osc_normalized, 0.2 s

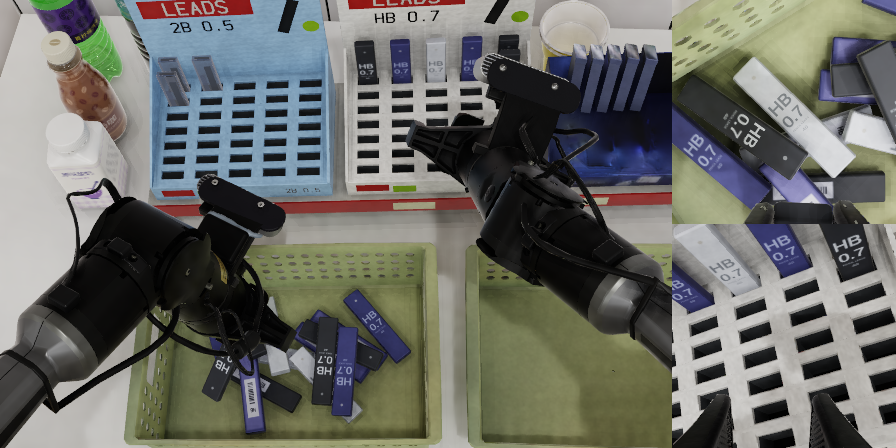R 451 -13 162, 74 19 -65, -9 -92 -37, 25. L 270 190 123, 15 -7 -99, -41 -91 0, 19. Camera -3 -3 879, 44 14 -89, 10 -99 -10

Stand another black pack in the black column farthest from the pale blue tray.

[-0.051, 0.050, -0.009, 0.121, 0.087, -0.052, 0.50, 0.020, 0.006, 0.023, -0.060, -0.015, 0.214, 0.86]
